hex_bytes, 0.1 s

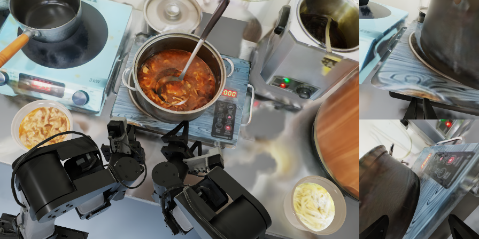R 137 786 294, 39 14 91, 51 79 -34, 83. L -22 813 314, 17 26 95, 96 -25 -10, 9. Camera 872, 12 91 39, 99 -13 0

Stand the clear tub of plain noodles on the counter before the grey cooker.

82E8277B77CA7FE7351AA8157D77C580F7BE7A7E7C
